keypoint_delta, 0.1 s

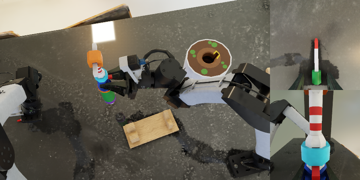R -139 586 276, -97 -22 -10, -10 0 99, 30. L -470 829 250, -41 91 -9, -24 -1 97, 40. Camera 844, -8 92 38, 100 8 0

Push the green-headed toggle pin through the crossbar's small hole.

R500500500497500530503500471 L500500500502500496500500505
